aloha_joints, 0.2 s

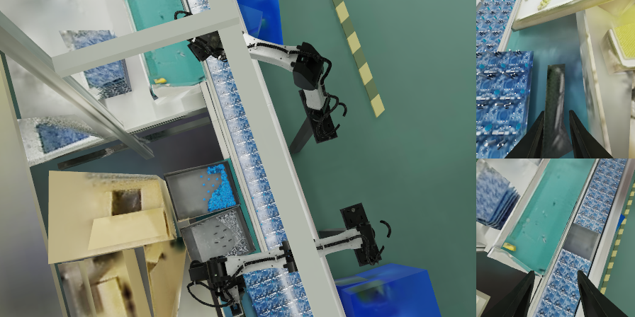R joints -37 106 95 -48 17 23, 340 -551 181, 22 -53 -82, -91 -41 3, 62. L joints -6 153 139 -85 -44 -101, 487 301 43, -4 71 -71, 100 4 -2, 34. Camera 414 100 1706, -5 -15 -99, -95 30 0
[-0.098, 2.663, 2.428, -1.480, -0.776, -1.758, 0.36, -0.646, 1.843, 1.658, -0.840, 0.299, 0.407, 0.65]

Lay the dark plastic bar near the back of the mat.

[-0.094, 2.660, 2.371, -1.405, -0.773, -1.733, 0.30, -0.646, 1.843, 1.658, -0.840, 0.299, 0.407, 0.66]
